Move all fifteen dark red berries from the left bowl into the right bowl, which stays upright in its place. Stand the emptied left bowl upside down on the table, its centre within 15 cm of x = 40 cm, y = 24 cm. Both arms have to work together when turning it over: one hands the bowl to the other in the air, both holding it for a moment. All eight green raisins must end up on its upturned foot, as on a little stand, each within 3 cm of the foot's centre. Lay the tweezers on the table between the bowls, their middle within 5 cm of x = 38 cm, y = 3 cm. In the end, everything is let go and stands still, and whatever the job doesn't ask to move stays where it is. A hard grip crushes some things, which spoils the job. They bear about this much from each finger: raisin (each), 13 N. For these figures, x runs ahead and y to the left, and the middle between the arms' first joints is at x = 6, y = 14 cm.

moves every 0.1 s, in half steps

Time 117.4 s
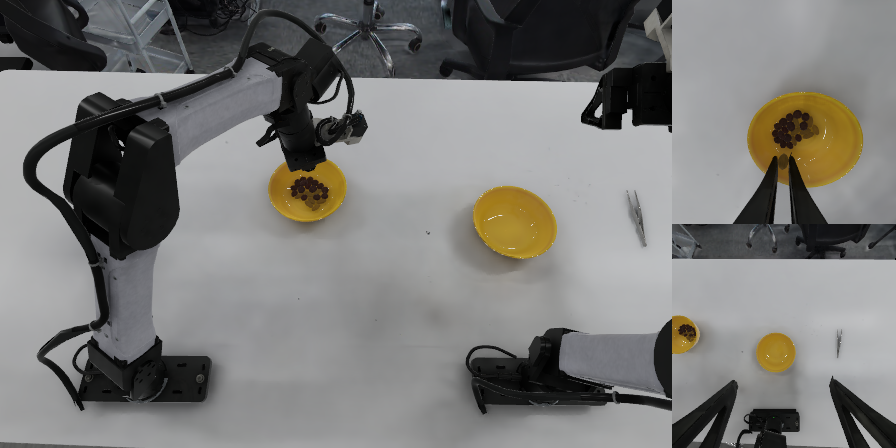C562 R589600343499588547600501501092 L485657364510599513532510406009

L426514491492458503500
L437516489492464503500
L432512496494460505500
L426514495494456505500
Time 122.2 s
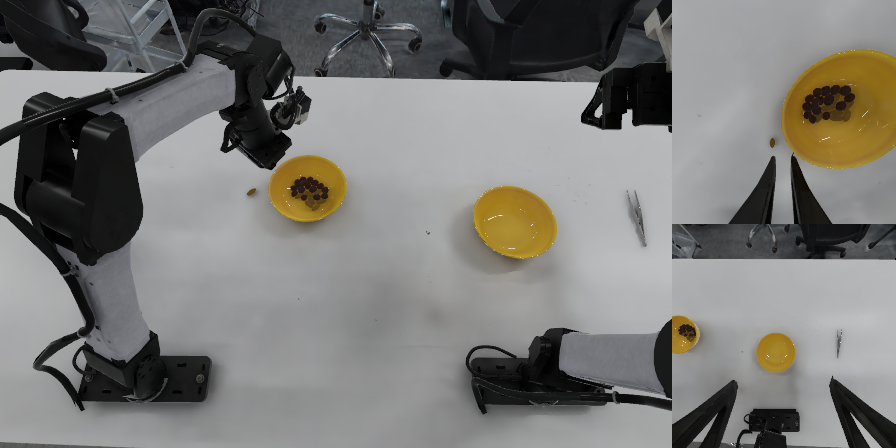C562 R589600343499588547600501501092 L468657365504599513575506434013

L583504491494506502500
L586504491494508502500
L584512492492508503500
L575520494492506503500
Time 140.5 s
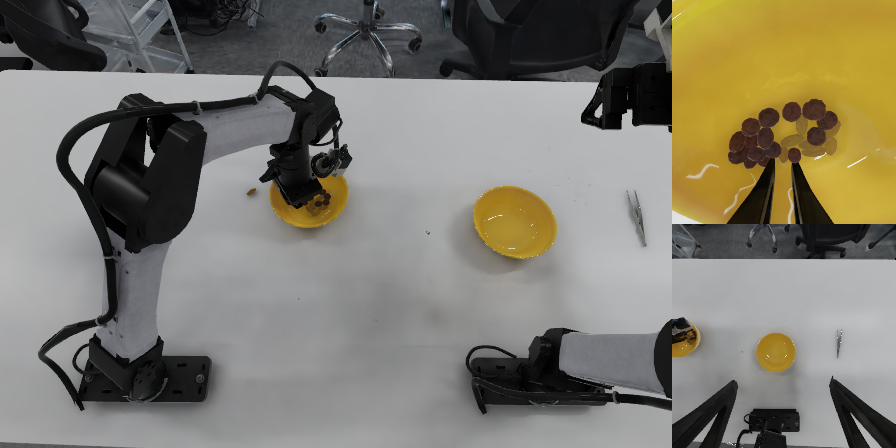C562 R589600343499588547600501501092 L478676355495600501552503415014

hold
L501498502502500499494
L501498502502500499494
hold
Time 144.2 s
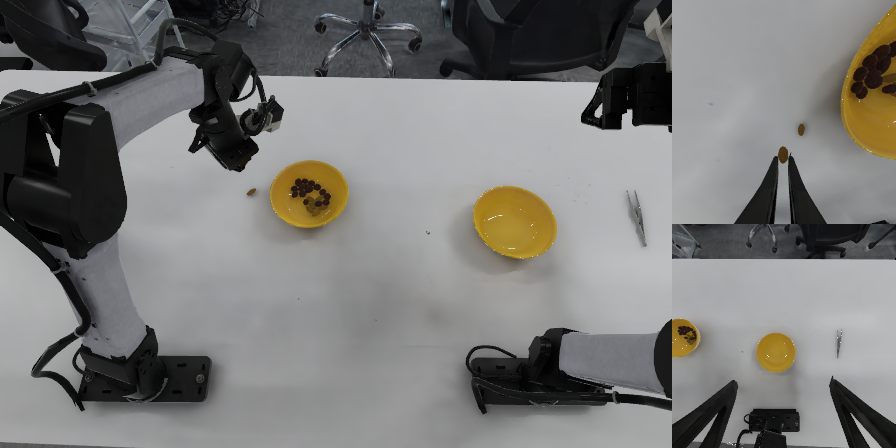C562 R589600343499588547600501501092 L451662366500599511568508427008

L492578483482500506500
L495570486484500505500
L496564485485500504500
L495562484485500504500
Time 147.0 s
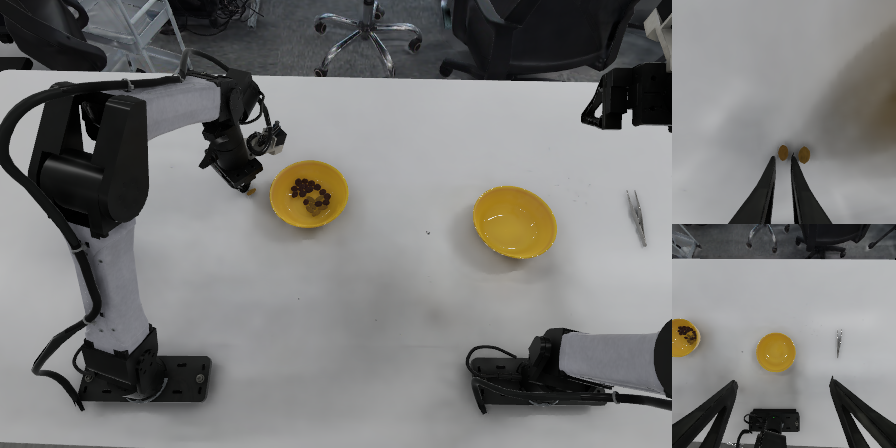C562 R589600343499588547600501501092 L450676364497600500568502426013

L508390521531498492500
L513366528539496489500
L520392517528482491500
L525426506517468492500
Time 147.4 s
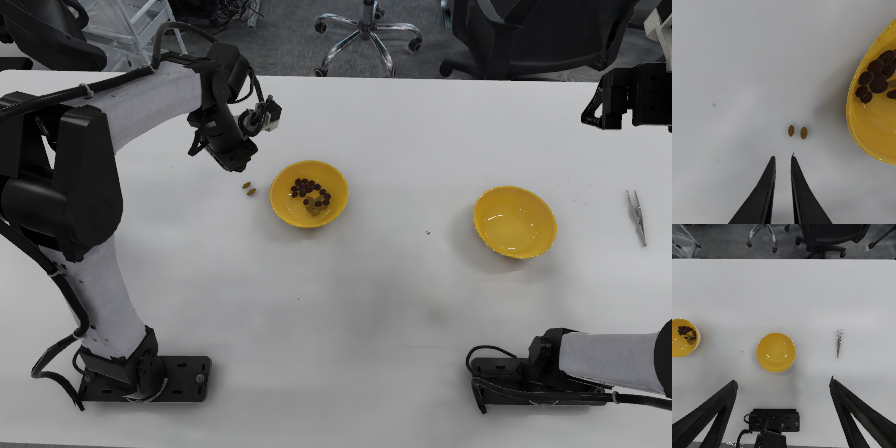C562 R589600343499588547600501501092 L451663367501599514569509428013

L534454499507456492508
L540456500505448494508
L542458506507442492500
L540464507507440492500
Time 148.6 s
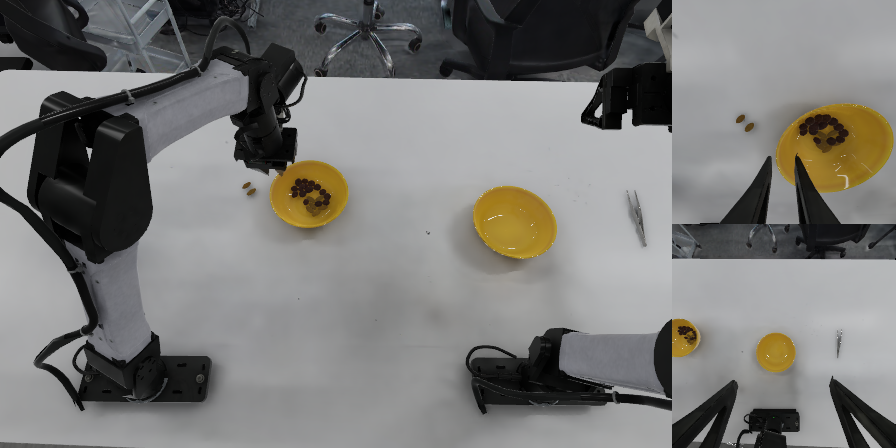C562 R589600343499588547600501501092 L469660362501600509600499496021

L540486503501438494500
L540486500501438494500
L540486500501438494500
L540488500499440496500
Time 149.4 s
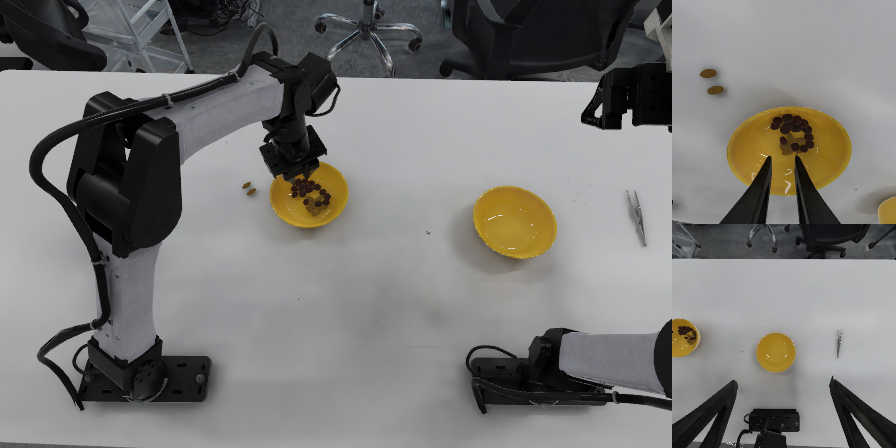C562 R589600343499588547600501501092 L481663360501600503586497551021

L527520500497462500500
L518520501497474500500
L515516506500482500500
L513512510502488499500
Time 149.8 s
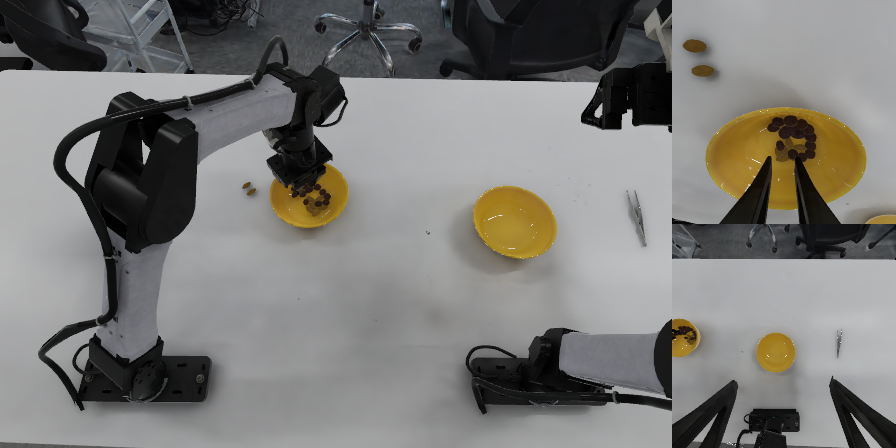C562 R589600343499588547600501501092 L482668359499600500579501562021

L512510509503492500500
L512508506501494502500
L511508504
L511508504501494502500
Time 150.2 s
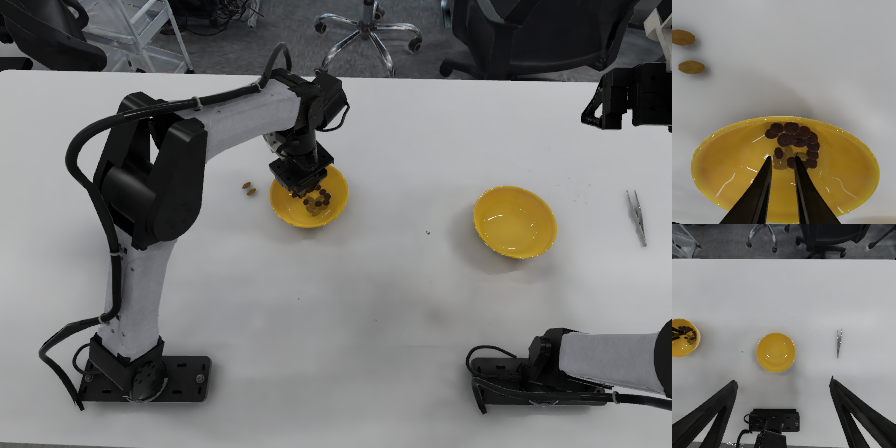C562 R589600343499588547600501501092 L482671359499600498577502563021

L510504507
L510500507
L510496507
L510492507
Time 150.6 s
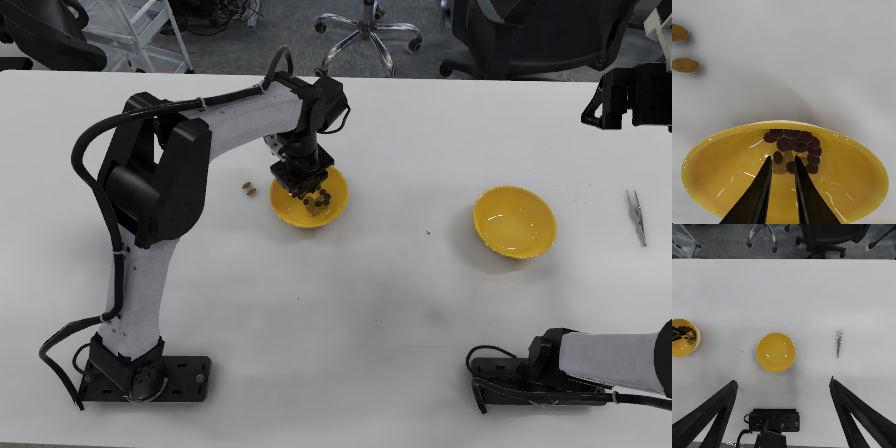C562 R589600343499588547600501501092 L483673359498600497576503564021

L510492507
L509492508
L509492508
L508492507
L505492506
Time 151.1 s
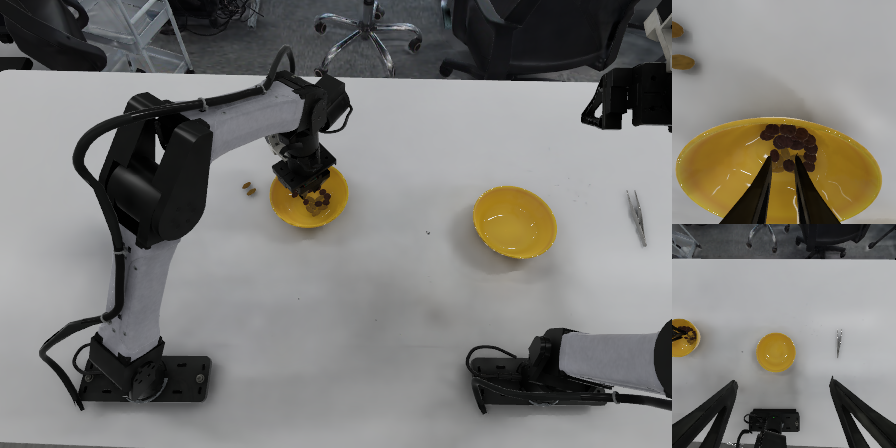C562 R589600343499588547600501501092 L484672359499600498576502565021

L501494504
L499496506
L498498504
hold
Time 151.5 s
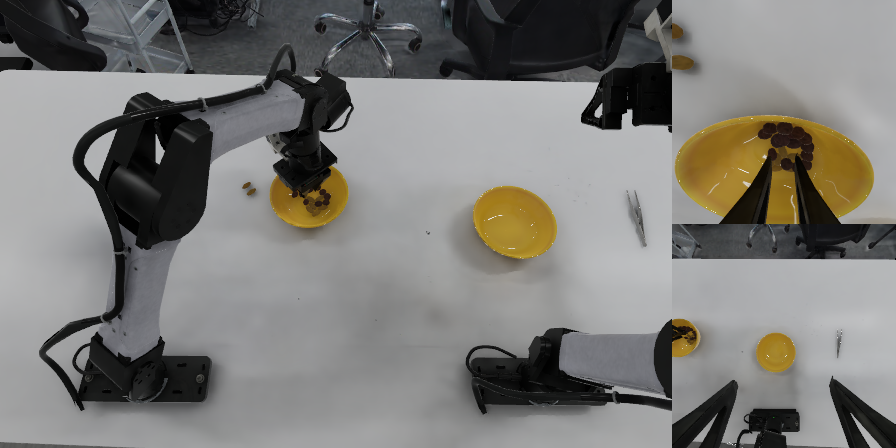C562 R589600343499588547600501501092 L484672360499600499576501565021

hold
hold
hold
L500500497500492500489
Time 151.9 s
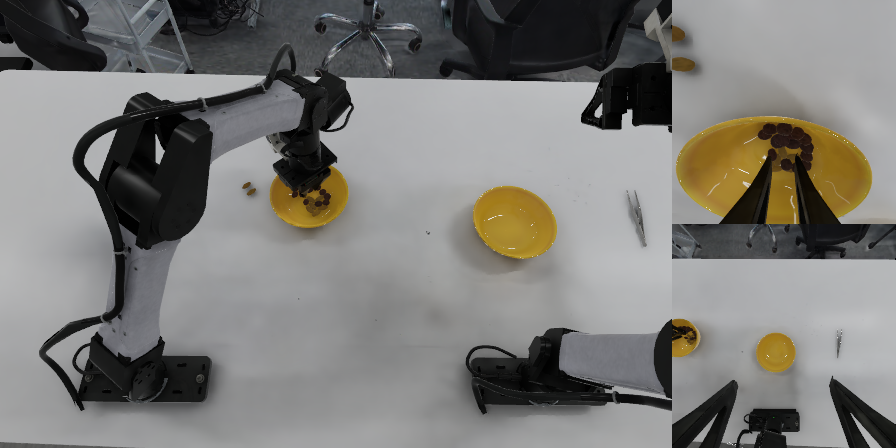C562 R589600343499588547600501501092 L484672360498600499576502565018

L502500496499484498489
L504504495497480500495
L504506495497480500500
L504512495497486500500
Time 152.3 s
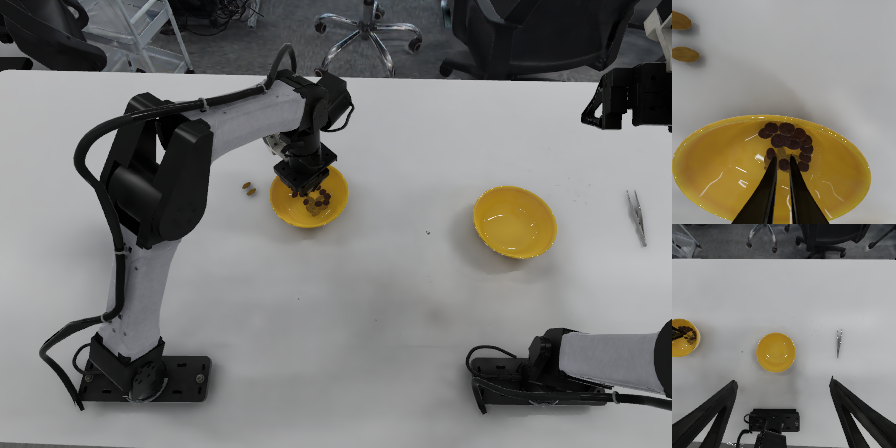C562 R589600343499588547600501501092 L484672360498600499570502572010

L504516495496492501500
L502520496496496501500
L502518496
L502510496
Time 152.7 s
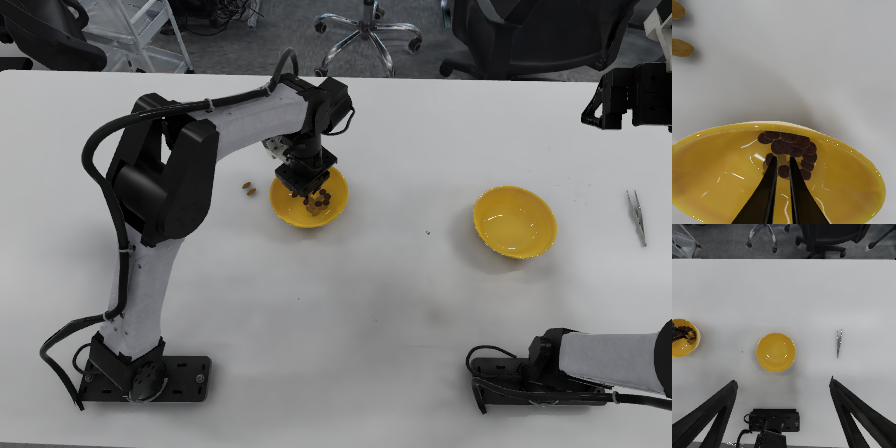C562 R589600343499588547600501501092 L484674360498600498568503573010

L502506496
L502506496
L502506496
L502506496
L501506494
L501506494
L501506494
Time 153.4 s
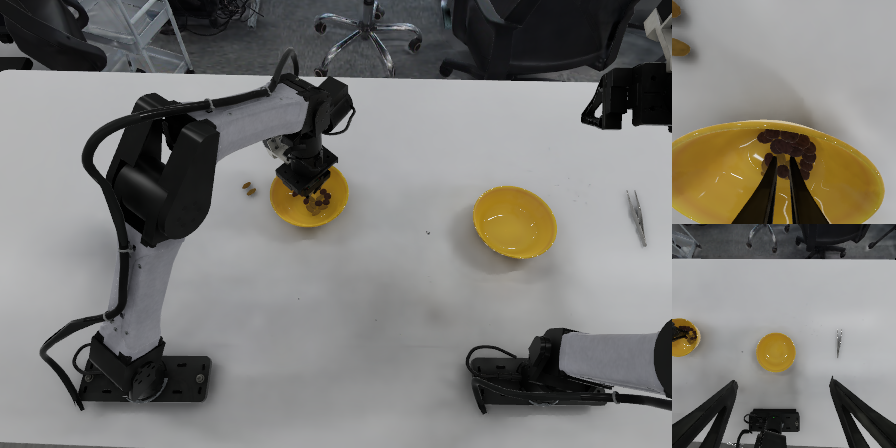C562 R589600343499588547600501501092 L484674360498600498568502573010

L500506493
L498504494
L498504494
L498504497
L498504497
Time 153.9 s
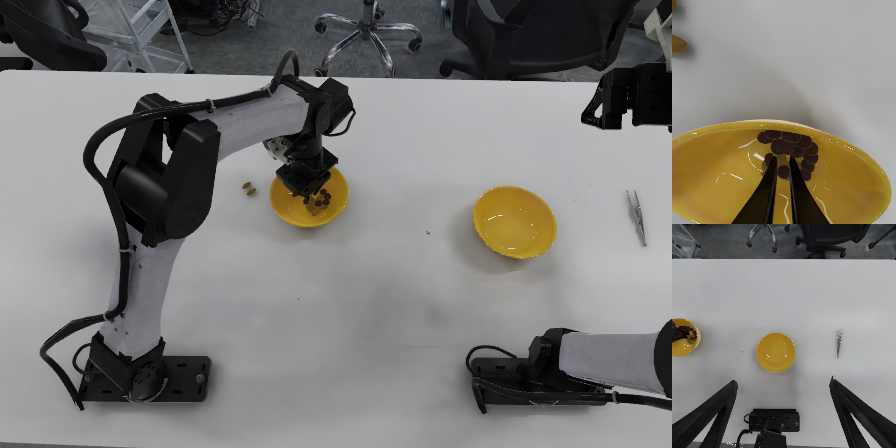C562 R589600343499588547600501501092 L484675359498600498568503573010

hold
hold
hold
hold
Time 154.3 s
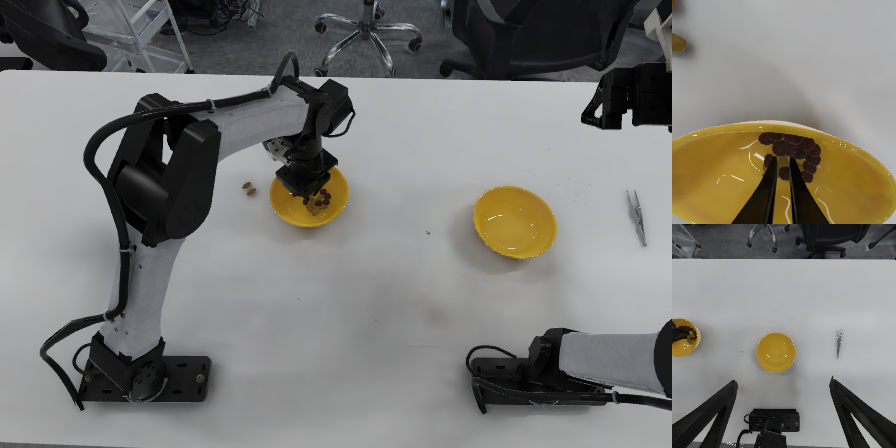C562 R589600343499588547600501501092 L484675359498600497568503573010

L500498500500500500519
L500498500500500500519
L500498500501500502509
hold
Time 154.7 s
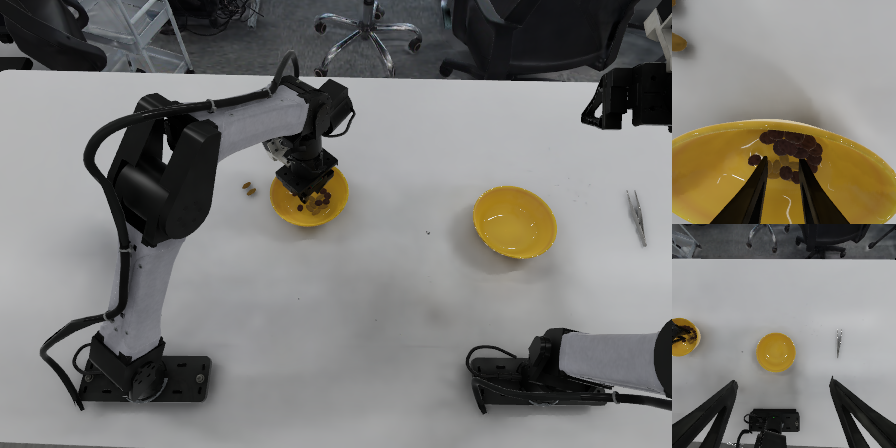C562 R589600343499588547600501501092 L484675359498600497568503573029

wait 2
L500490503503500500500
L501482504504500499500
L500476503
L497470500506498498500
L498470501506498498500
L498470501506500498500
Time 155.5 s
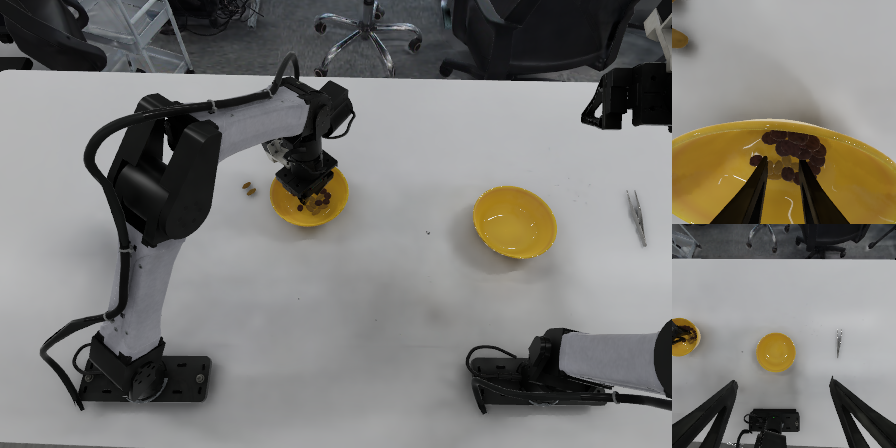C562 R589600343499588547600501501092 L484675358498600497567504574029

L501468504508500497500
L501468504508500497500
L501466504508500497500
L502466506508500497500
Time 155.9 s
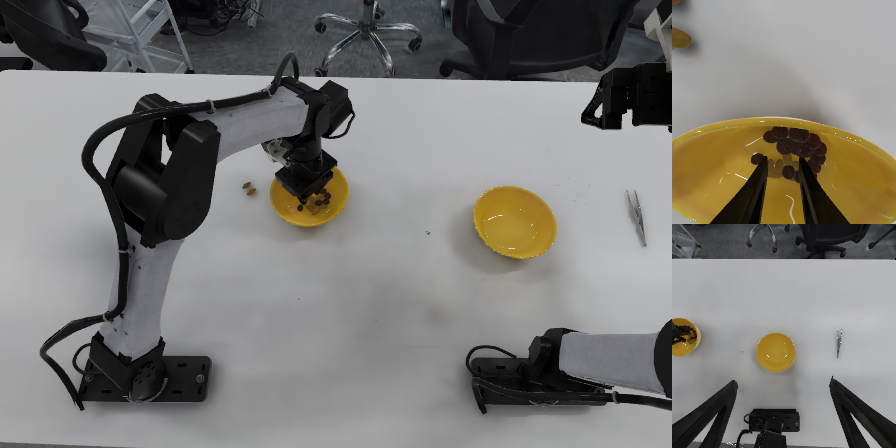C562 R589600343499588547600501501092 L484675358498600497567504574029

L500470507508500497500
L500484503
L498496501
hold
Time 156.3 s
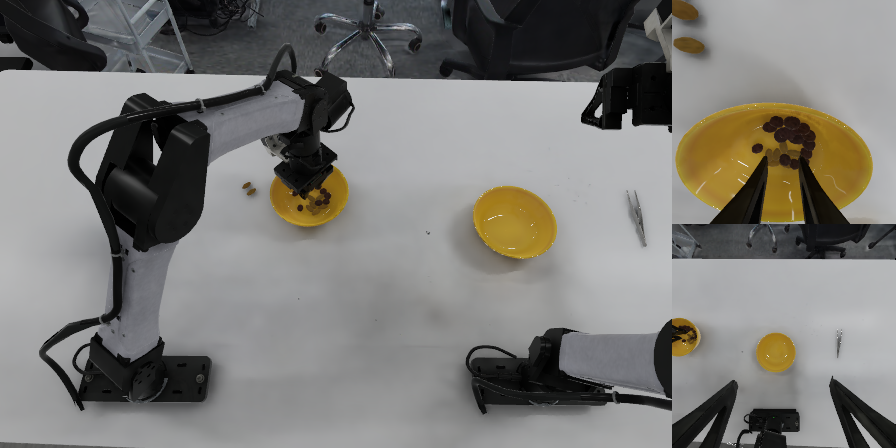C562 R589600343499588547600501501092 L484671359500600500567500574029

hold
hold
L500502500500500500486
L500502500500500500486
L500502500500500500493
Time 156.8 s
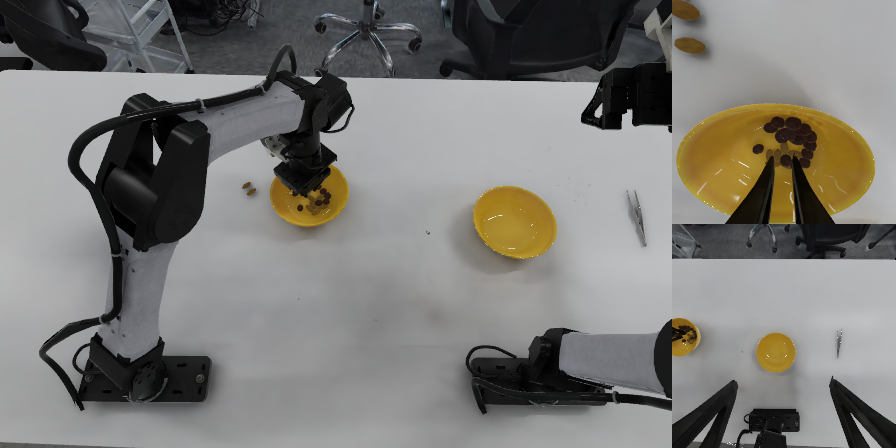C562 R589600343499588547600501501092 L484671359499600500567500574016

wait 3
L500510500498502501500
L499516498
L499522498496502501500
L499520498
L501524502496504501500
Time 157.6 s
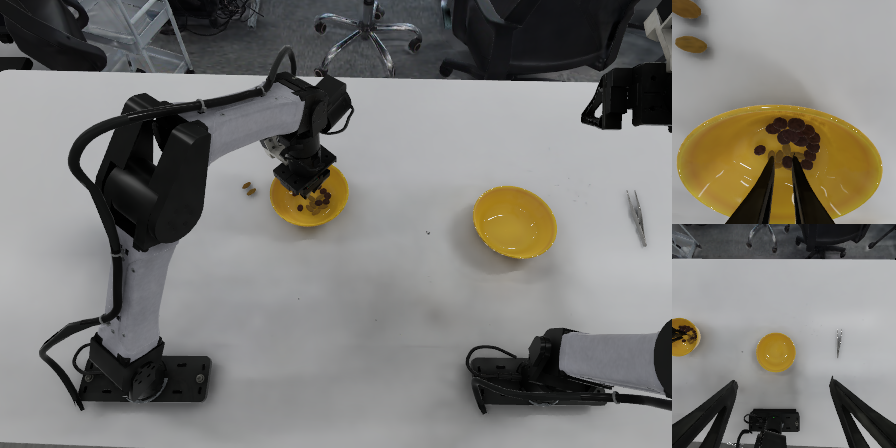C562 R589600343499588547600501501092 L484672359499600500567501574016

L500530500494504502500
L500536500494506502500
L500540500494506502500
L500536500494506502500
L498532497492504503500
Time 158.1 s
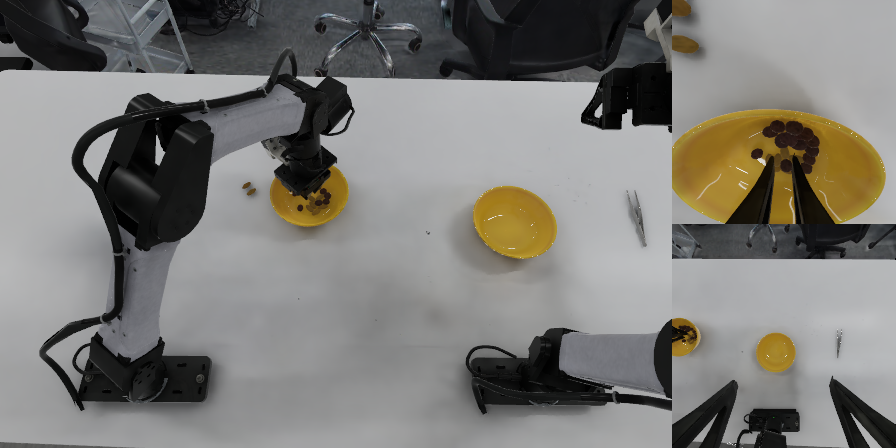C562 R589600343499588547600501501092 L484673359499600500568501573016

L498530497494504502500
L499530498494504502500
L498528497494504502500
L498524497494504502500
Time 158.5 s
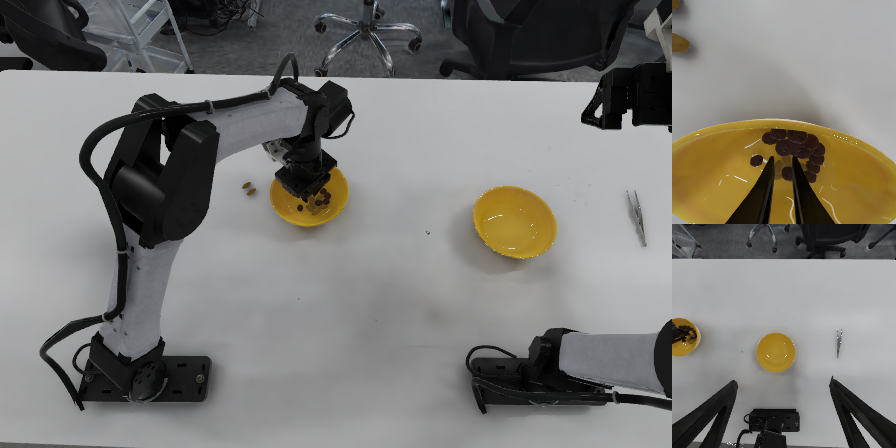C562 R589600343499588547600501501092 L484675359498600498568503573016

L500512500
L501506502
hold
hold
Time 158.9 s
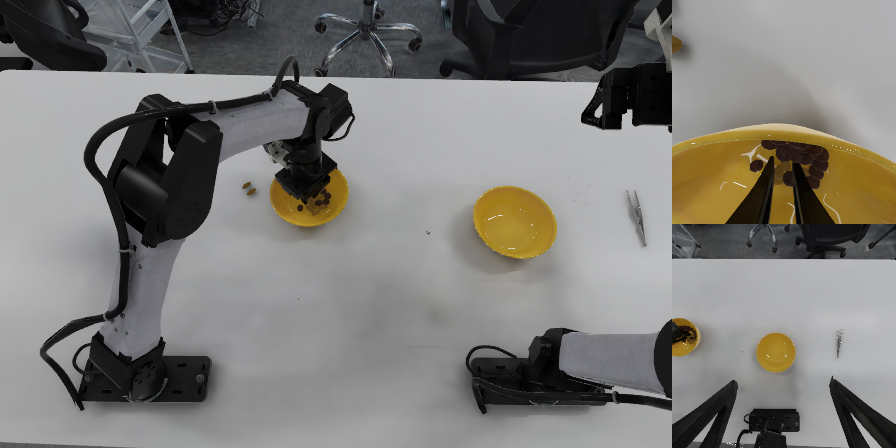C562 R589600343499588547600501501092 L484676358497600497570504572016

L503500500499500498494
L501500502500498500494
hold
hold
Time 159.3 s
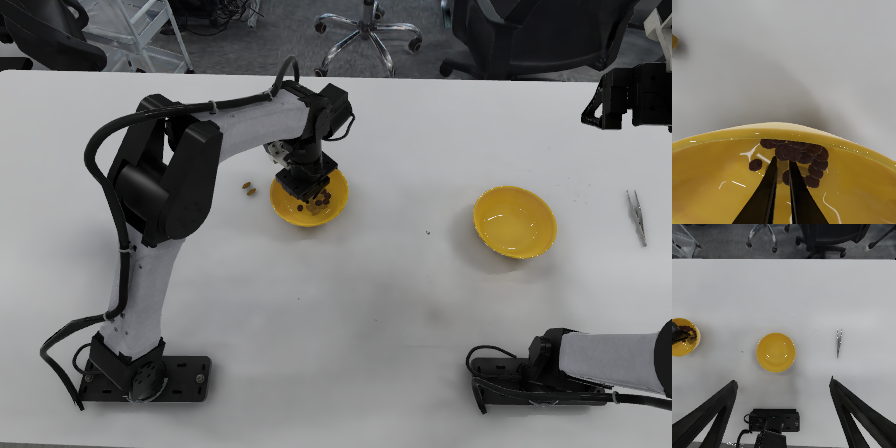C562 R589600343499588547600501501092 L484676358498600497570504572010

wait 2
L503466508508500494500
L507432512517500490500
L510400517524500485500
L514368522530500480500
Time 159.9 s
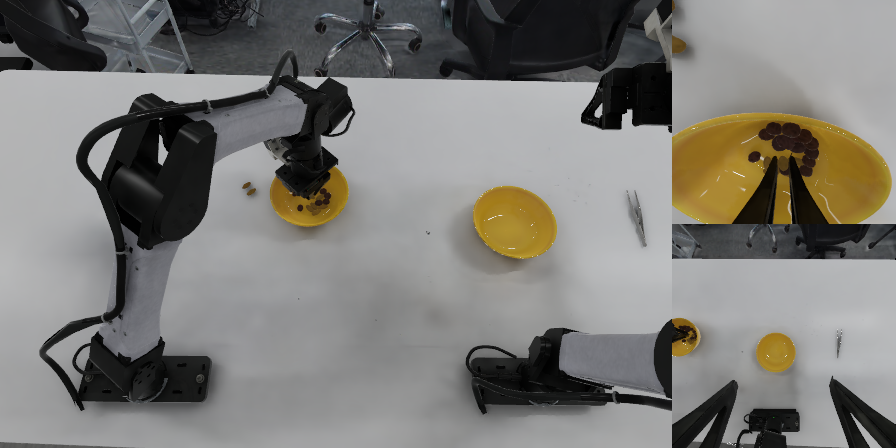C562 R589600343499588547600501501092 L485674359499600499570501572010

L510388517525500484500
L506424511517500490500
L502454506510500493500
L501462504508498494500
